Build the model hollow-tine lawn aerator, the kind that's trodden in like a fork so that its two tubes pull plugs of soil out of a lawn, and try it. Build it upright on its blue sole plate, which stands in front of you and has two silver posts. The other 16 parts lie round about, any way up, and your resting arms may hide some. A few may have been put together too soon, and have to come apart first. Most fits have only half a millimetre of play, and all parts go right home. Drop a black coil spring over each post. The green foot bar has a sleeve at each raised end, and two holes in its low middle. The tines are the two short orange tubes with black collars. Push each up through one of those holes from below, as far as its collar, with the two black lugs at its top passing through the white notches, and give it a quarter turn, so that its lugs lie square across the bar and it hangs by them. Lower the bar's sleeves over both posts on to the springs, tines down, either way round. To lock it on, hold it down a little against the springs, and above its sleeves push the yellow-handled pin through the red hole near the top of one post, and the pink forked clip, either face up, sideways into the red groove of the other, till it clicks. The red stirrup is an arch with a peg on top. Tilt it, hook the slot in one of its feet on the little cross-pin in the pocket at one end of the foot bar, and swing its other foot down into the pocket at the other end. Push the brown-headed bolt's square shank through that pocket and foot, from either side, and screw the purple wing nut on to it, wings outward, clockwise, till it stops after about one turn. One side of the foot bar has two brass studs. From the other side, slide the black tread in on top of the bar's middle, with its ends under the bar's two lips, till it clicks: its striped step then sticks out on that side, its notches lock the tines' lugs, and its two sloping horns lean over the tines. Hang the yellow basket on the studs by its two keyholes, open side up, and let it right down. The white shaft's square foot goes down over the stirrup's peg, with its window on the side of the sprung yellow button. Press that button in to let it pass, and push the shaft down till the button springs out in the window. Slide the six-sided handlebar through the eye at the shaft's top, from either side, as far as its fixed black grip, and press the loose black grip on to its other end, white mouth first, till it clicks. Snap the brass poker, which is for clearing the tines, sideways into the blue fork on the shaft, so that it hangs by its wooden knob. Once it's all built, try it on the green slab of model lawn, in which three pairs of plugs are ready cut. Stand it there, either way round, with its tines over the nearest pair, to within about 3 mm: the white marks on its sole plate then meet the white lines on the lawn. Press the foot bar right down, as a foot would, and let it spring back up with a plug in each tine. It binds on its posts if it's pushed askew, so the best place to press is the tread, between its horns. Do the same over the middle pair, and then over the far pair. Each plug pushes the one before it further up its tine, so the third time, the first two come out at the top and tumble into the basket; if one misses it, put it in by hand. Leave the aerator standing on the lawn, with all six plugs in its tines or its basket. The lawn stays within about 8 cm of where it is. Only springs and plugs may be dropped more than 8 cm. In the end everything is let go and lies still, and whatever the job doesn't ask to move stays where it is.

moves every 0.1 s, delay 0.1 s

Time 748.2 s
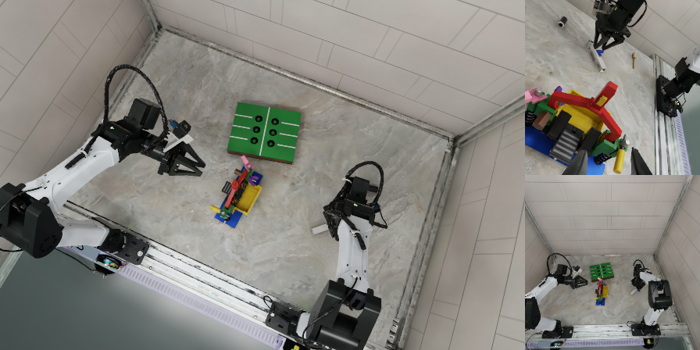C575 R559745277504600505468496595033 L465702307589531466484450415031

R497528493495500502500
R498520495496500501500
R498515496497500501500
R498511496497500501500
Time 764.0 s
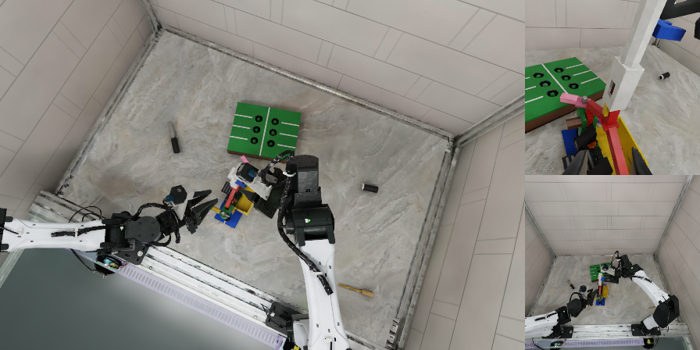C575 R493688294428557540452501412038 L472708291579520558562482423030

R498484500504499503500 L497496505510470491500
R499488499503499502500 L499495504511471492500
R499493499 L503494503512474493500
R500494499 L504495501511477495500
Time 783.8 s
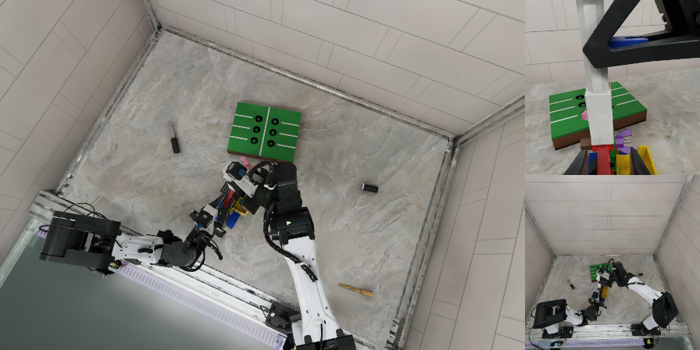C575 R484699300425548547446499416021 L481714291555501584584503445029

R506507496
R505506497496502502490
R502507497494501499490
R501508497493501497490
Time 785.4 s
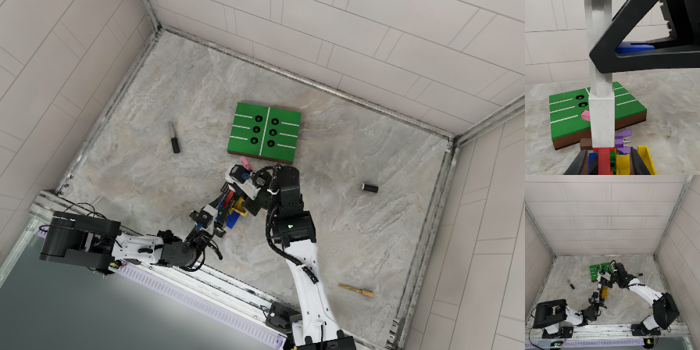C575 R484699299424544548446499416021 L481714291555501584584503445029

R501511497497501496490
R500507498498501497490
R500502499499501497490
R499497499500500498490
R500497499
R500497500
R500498500
R500498500
R500498500
R500498500
R500498500
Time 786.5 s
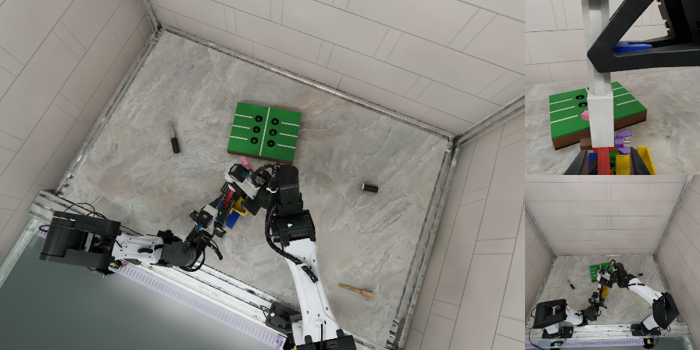C575 R484699299425545547446499416021 L481714291555501584584503445029

R501498500
hold
hold
hold
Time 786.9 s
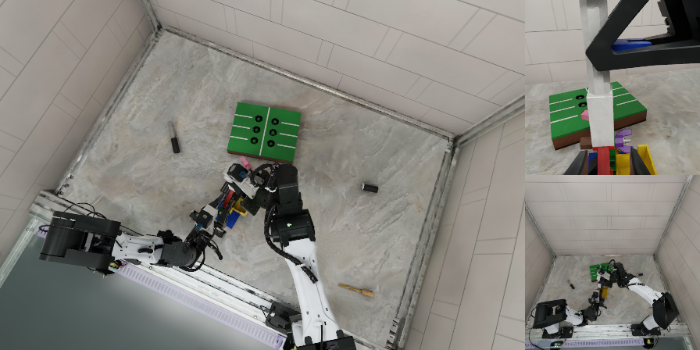C575 R484699299425546547446499416021 L481714291555501584584503445029

hold
R500499500 L497499499500500503500
L493498499500499505500
L490495498500499505500
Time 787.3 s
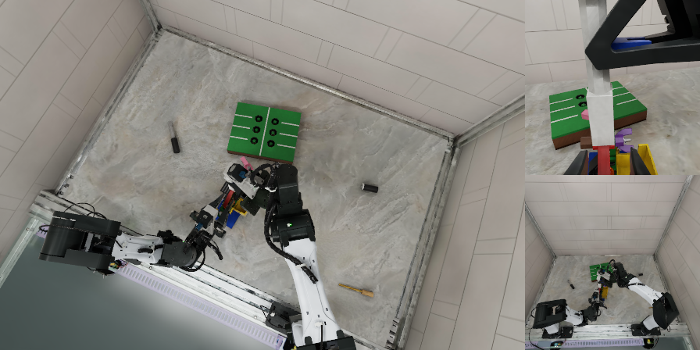C575 R484699299425546547447499416021 L481714291555502584583505445029

L487490498500499504500
L484490499500499504505
L481492499500498505505
L478493500500498506506
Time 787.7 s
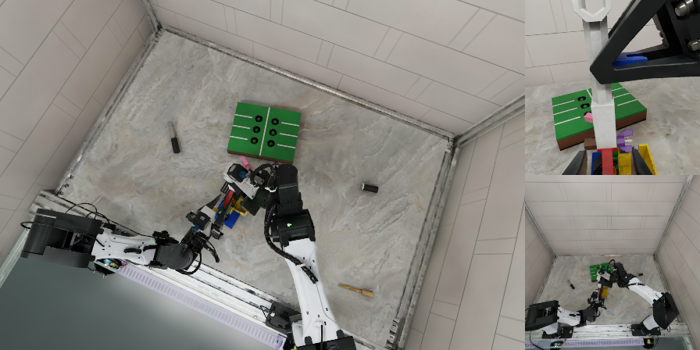C575 R484699299425546547447499416021 L479710290555503583583506444032

L477494500500498507500
L473495501501498507500
L471496501501498508500
L469499502501498509506
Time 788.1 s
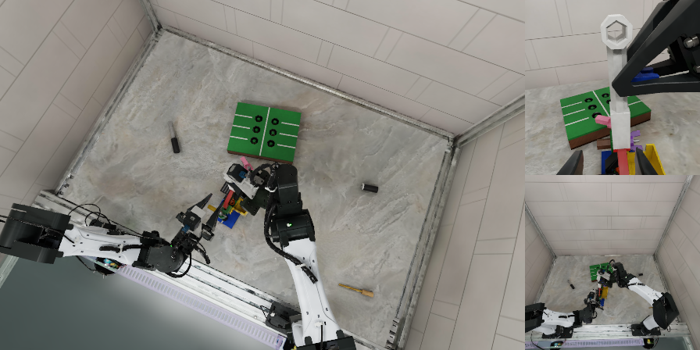C575 R484699299425547547446499416021 L473705289555504583583507444036

L469498503500498508506
L470504508499498508506
L471510512497497508500
L476520521494495508500
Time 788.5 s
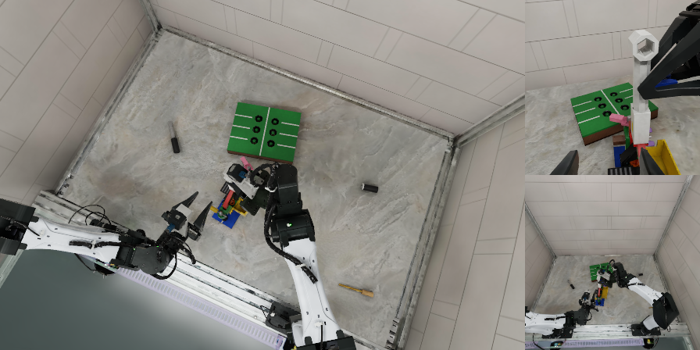C575 R484699299425547547446499416021 L466701289555507583583508444043

L481526527490493507500
L486532539487489507500
L490531544485486505500
L492531544484484503500
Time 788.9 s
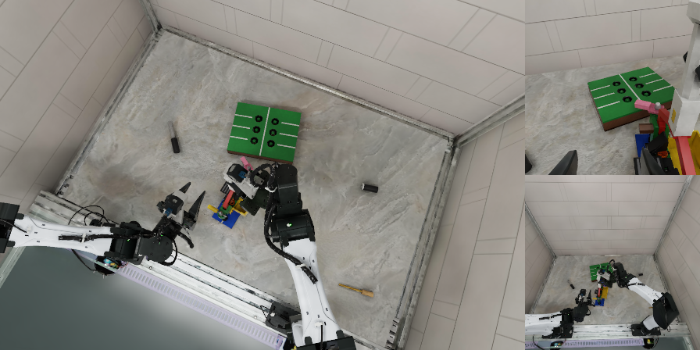C575 R484699299425547547446499416021 L460707299546517587587509452044

L492533541483485502500
L489533536483485502500
L486532534484485501500
L485530530485486500500
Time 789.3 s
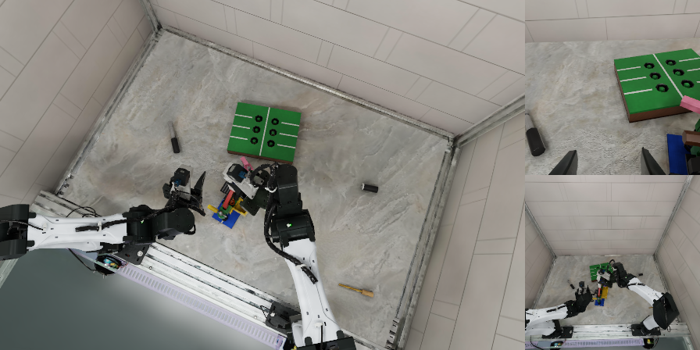C575 R484699299425547547446499416021 L458717313529532590595506468044

L483529527486486499500
L481527525486486499500
L480526524487485499500
L479524523487485498500
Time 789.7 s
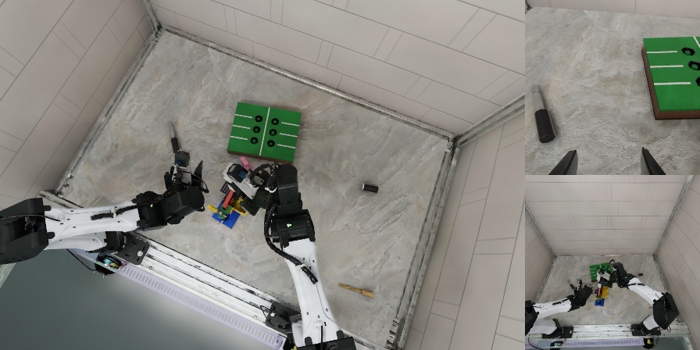C575 R484699299425547547446499416021 L453726322515545588598503482044

L478525520488485499500
L478524517488486498500
L477523515488486498500
L474525514487484498500
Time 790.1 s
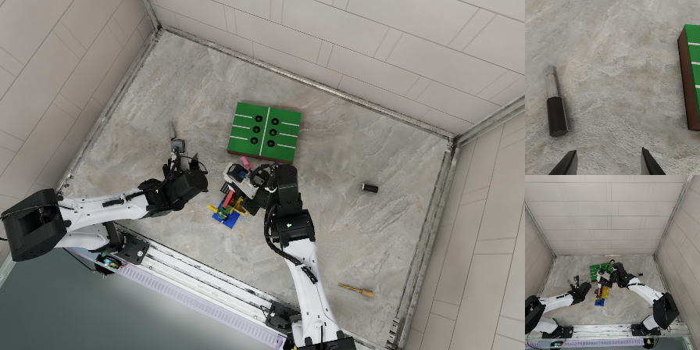C575 R484699299425547547446499416021 L447733329502555583600500497044

L471527514486482498500
L469527514487481498500
L467527513487481498500
L470521511490484499500
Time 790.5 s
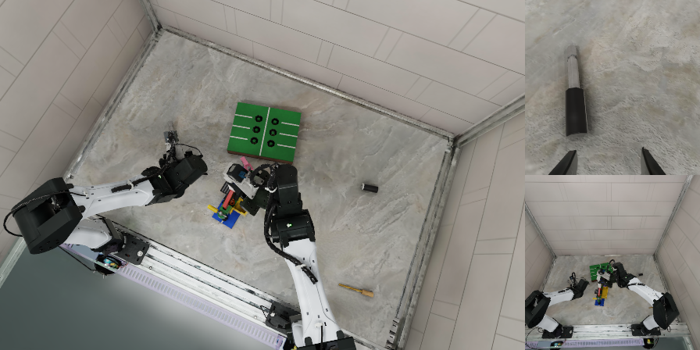C575 R484699299425547547446499416021 L440741334490565575599498515044

L474516510492486500500
L483509505495491501500
L489504502497495501500
L492502499498497501500
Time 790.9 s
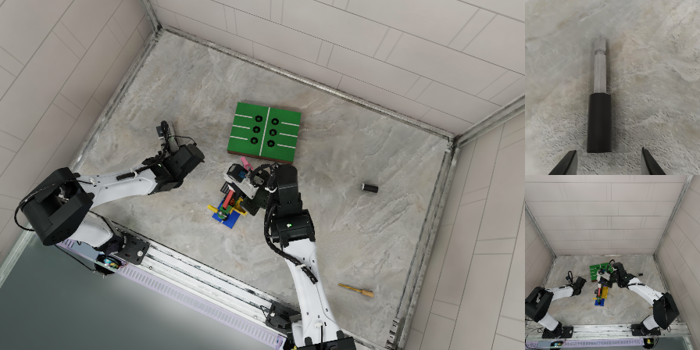C575 R484699299425547547446499416021 L434745338482570569596498527044

L492501499498497502500
L491501499499497502500
L491501499499497502500
L492501499499498502500
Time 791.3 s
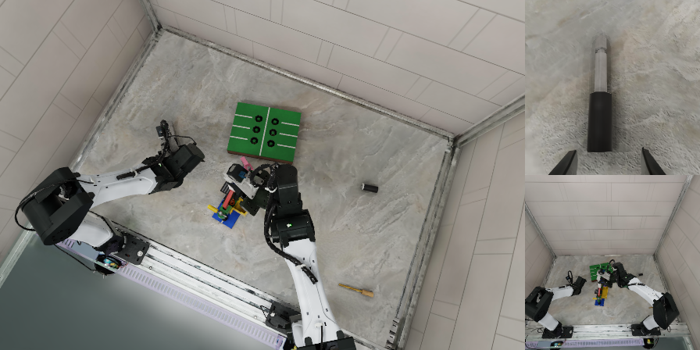C575 R484699299425547547446499416021 L434746338482571568596498528044

L494500499
L496500499
L498499500
hold
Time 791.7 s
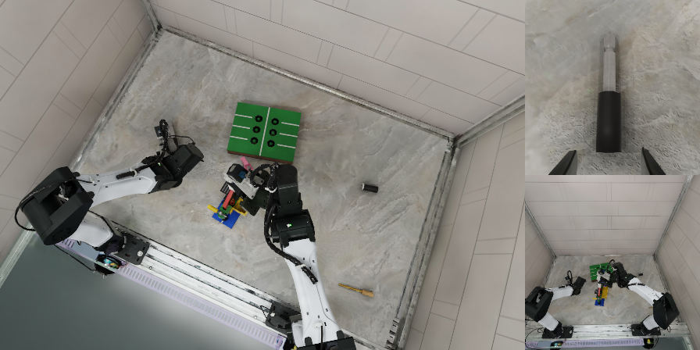C575 R484699299425547547446499416021 L433746337480572567596500529044

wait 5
L502502508502501499500
L505505516503502497500
L502511518502502498500
L499518516500501500500
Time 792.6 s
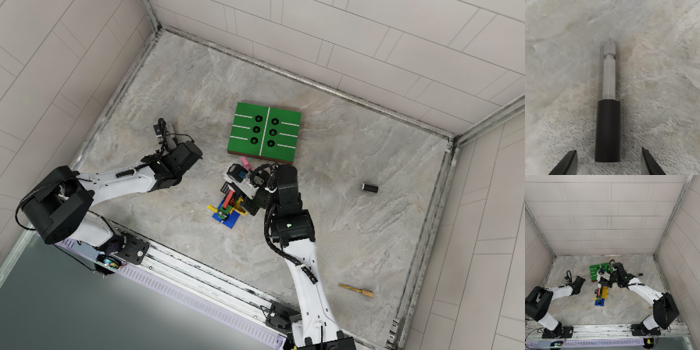C575 R484699299425547547446499416021 L432746340480571568595498530044

L499518512
L501516509
L502513507499503499500
L501514504498503499500
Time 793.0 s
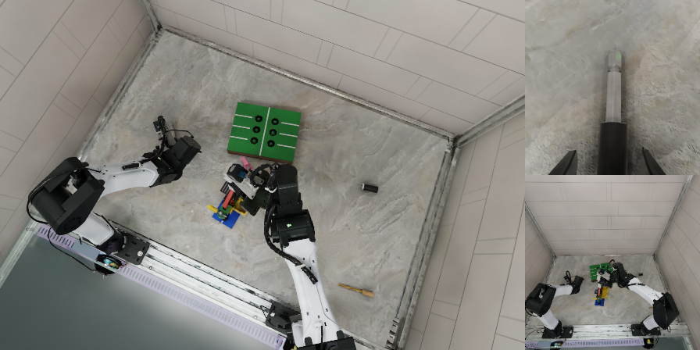C575 R484699299425547547446499416021 L430750344478570568595500532044

L502512501498503499500
L502511499498503500500
L503509497498503500500
L503509497498503500500
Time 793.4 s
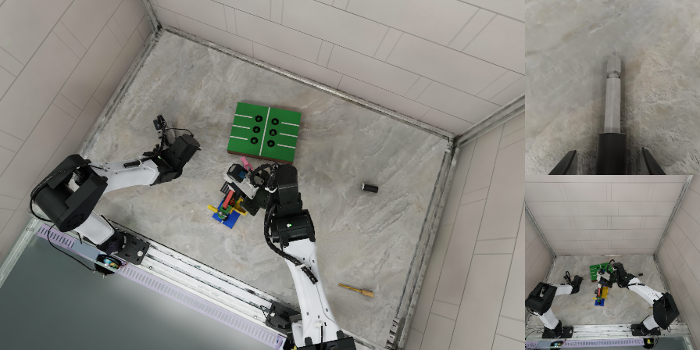C575 R484699299425547547446499416021 L430751346478570568595500531044

L503509496497502499500
L503509496497502499500
L502508496498502500500
L502505497
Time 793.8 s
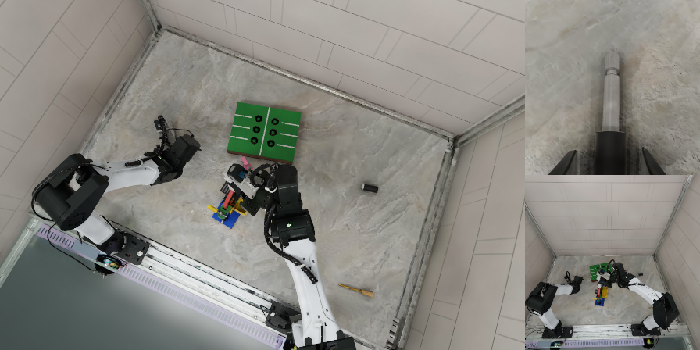C575 R484699299425547547446499416021 L430752345478570568595500531044

L502502499
L503500500
hold
hold
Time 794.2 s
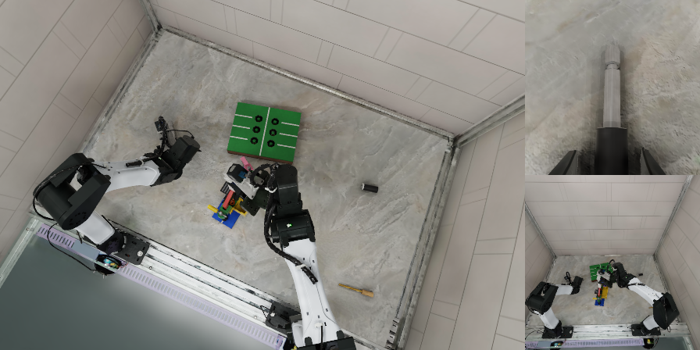C575 R484699299425547547446499416021 L430753345479571567595500530044

L500500500500500500460
L500499501500500500460
L500500501500500500476
L500500500500500500479
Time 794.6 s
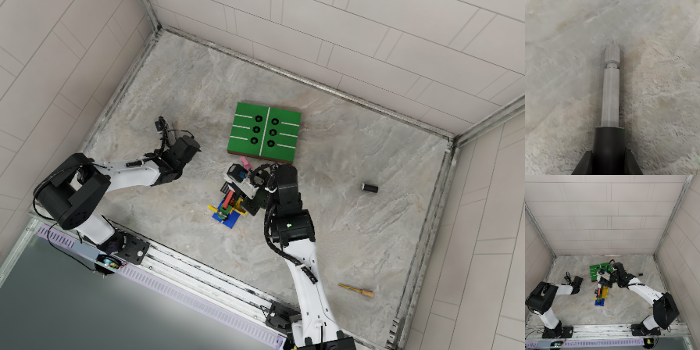C575 R484699299425547547446499416021 L430753345479571567595500530022

L500500500500500500479
L500500500500500500479
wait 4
L496493496497500502490
L493487492495500504490
L493477492495500504490
L495466494497500502490
L503457499502500498490
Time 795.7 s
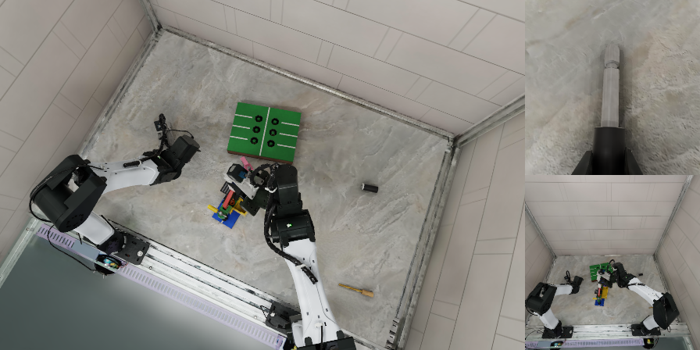C575 R484699299425547547446499416021 L428751343477573564595504529022

L510452501505500495490
L522452491508503491490
L533452480509506489490
L537454471509509487490
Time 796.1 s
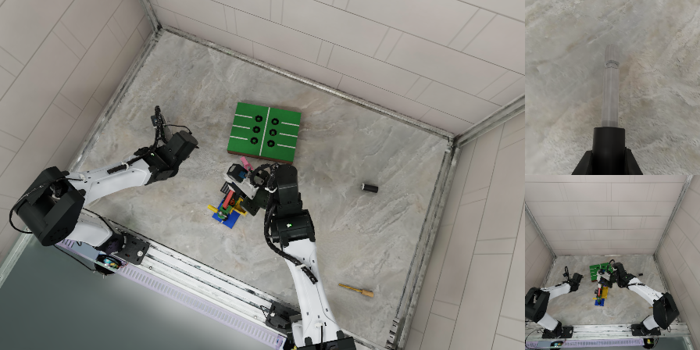C575 R484699299425547547446499416021 L433739342483571568596498526021

L534457470509509487490
L523464474508506488490
L516471476506504490490
L509477478505502492490
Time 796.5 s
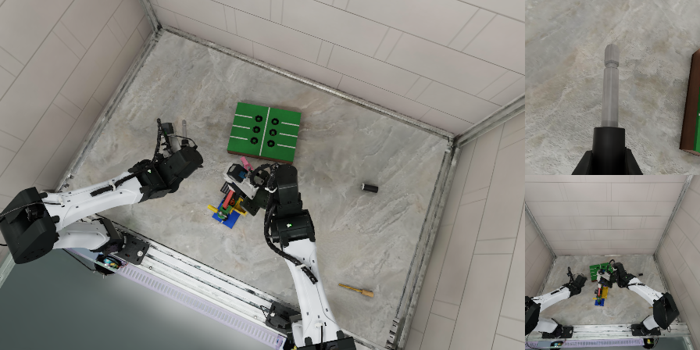C575 R484699299425547547446499416021 L446728333502567574598483512021

L507478479505502492490
L507476477505502491490
L507474474505503490490
L508472471505504488490
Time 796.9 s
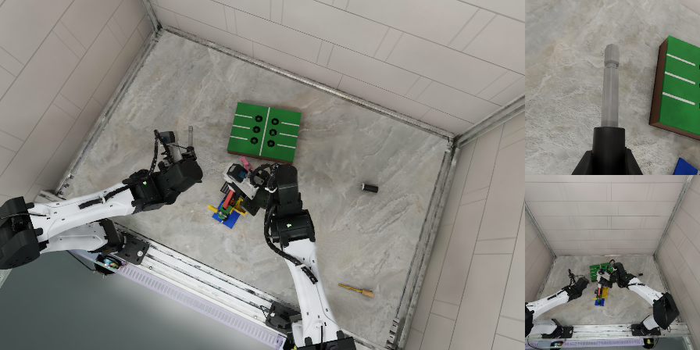C575 R484699299425547547446499416021 L452722325513564576597475505021

L507472468505505487490
L506470464504506485490
L505469460503507483490
L503466453501509479490
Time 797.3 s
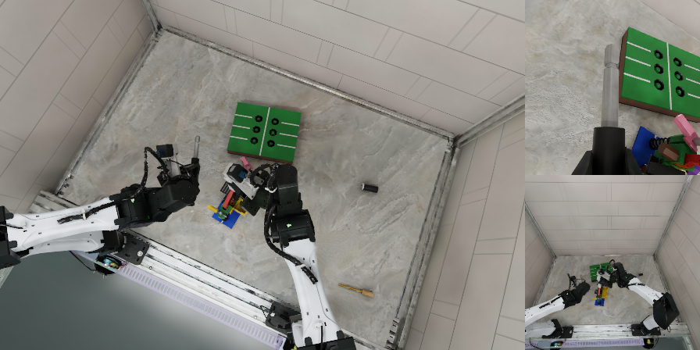C575 R484699299425547547446499416021 L457714313530559575592462493021

L501465448500510477490
L498463443496513474490
L496463440493515472490
L497462437488520470490
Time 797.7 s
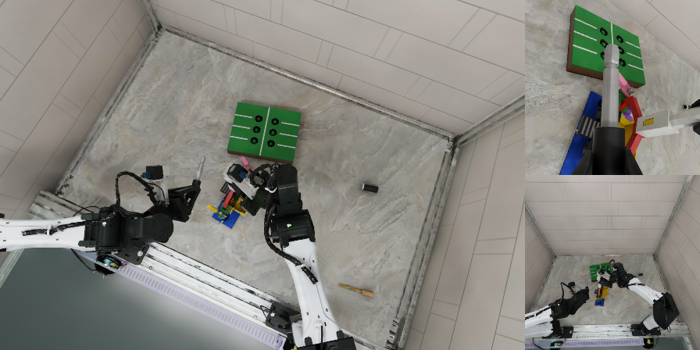C575 R484699299425547547446499416021 L460703294557549566577440478021

L500461434484524470490
L512465446484522475490
L524468456484520479490
L527477477489513486490
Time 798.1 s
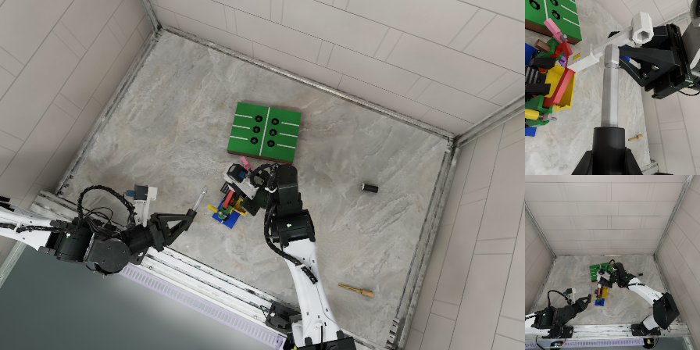C575 R484699299425547547446499416021 L461692274583537542551419470021

L526483490492510491490
L519483505495505492490
L514482511497502492490
L510480512498501492490
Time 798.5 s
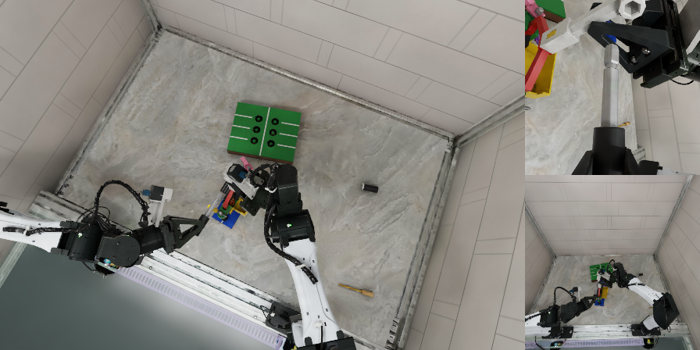C575 R484699299425547547446499416021 L468693272586538534548416473021

L508482512499500493490
L506483508500500494490
L505482502500501493490
L504480499500501493490
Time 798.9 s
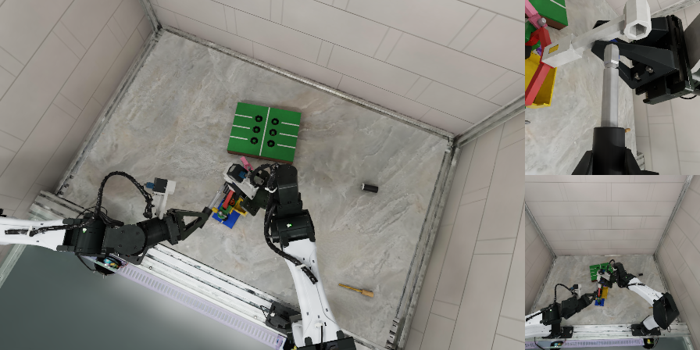C575 R484699299425547547446499416021 L470693276585538535548416475021

L503480499500501492490
L503481500500501493490
L502481500500501493490
L502482500499500493490
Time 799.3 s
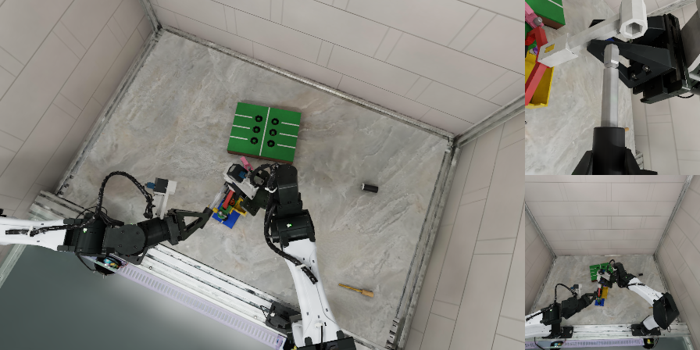C575 R484699299425547547446499416021 L470693276586537534547416474021

L501484501499500494490
L500488501500500496490
L500494501
hold
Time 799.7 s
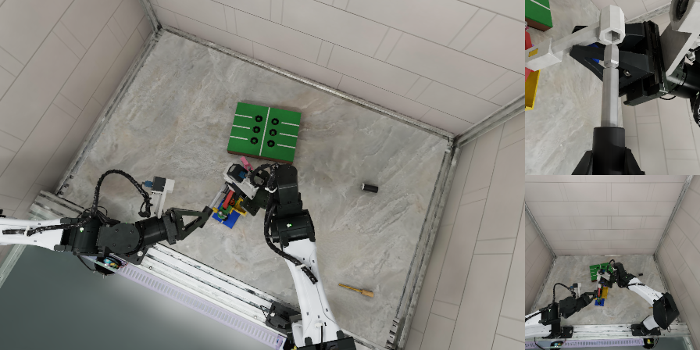C575 R484699299425547547446499416021 L471688276588533534542413474021

L500502500
L500502500
L500502500
L500502500
L500502500
L500502500
L500502500
L500502500
L500502500
L500502501497500498490
L501501502495501495490
L503501503495501495490
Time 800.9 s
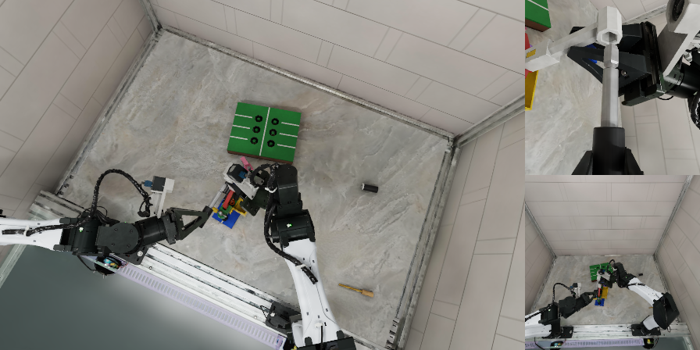C575 R484699299425547547446499416021 L471688276589532534541413474021

L503502502496500497490
L503504500497500499490
L503506500
L503505500
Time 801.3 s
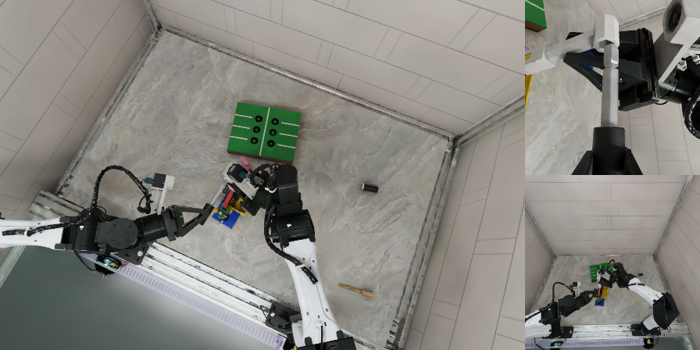C575 R484699299425547547446499416021 L471687277589531533539411476021

L502503501
L502502501
L502502501
L503502501498499499490
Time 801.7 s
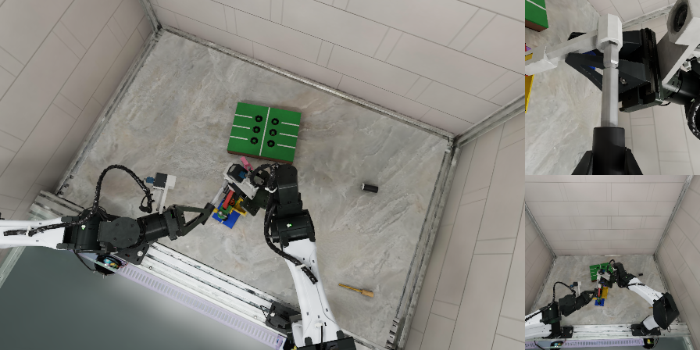C575 R484699299425547547446499416021 L472688278589531533540411477021

L504502502499498500490
L503501502
L502499502
L501497502
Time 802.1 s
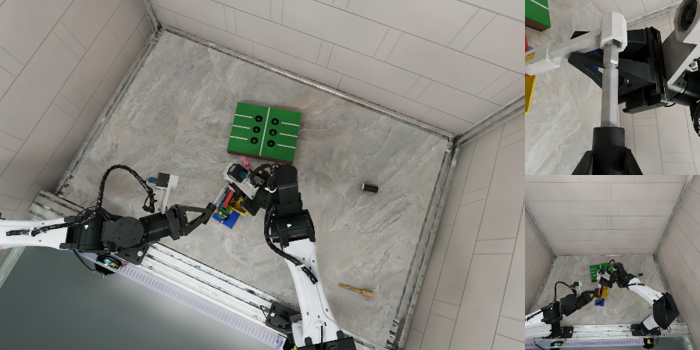C575 R484699299425547547446499416021 L473689278588533533541412477021

L501497502
L501497502
L501498502
L500498501
hold
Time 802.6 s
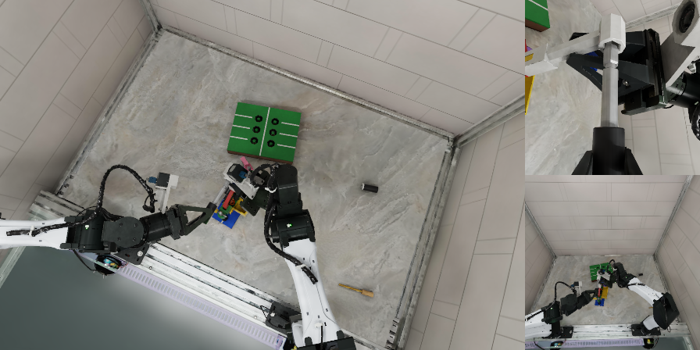C575 R484699299425547547446499416021 L473688278588532534541411478021

hold
hold
hold
hold
